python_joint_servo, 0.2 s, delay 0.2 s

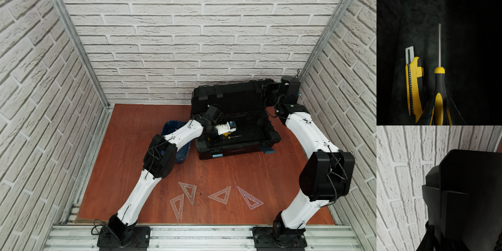R joints 0 100 88 -7 -5 87, 551 -294 311, 94 8 -34, -33 -5 -94, 17. L joints -38 146 128 -40 19 37, 447 -120 59, 19 -57 -80, -98 -19 -10, 16. Camera -118 53 878, 62 0 -78, 0 -100 0
right.servo_j([-0.006, 1.751, 1.542, -0.122, -0.090, 1.518])
right.gripper.move(0.017)
left.servo_j([-0.670, 2.546, 2.233, -0.694, 0.325, 0.653])
left.gripper.move(0.016)

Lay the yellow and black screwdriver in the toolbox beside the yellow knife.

right.gripper.move(0.011)
left.servo_j([-0.687, 2.624, 2.243, -0.645, 0.310, 0.632])
left.gripper.move(0.000)
